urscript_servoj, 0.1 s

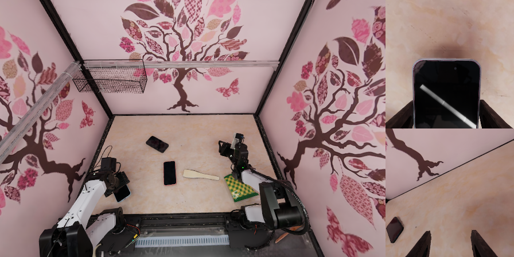R joints 6 77 25 32 -9 30, 378 -240 135, 90 25 -35, 4 -86 -51, 47. L joints 7 57 30 -48 -7 -30, 182 347 52, 24 15 -96, 60 -80 2, 74. Camera -127 -41 893, 64 -2 -77, -3 -100 0
servoj([0.1059, 1.3469, 0.4296, 0.5570, -0.1542, 0.5244]) # right
rq_move(124) # right
servoj([0.1245, 0.9928, 0.5241, -0.8379, -0.1225, -0.5186]) # left
rq_move(51) # left

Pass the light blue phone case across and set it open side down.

servoj([0.1233, 1.3382, 0.4703, 0.5346, -0.2284, 0.6288]) # right
rq_move(128) # right
servoj([0.0813, 1.0205, 0.6542, -0.8954, -0.0385, -0.5452]) # left
rq_move(80) # left
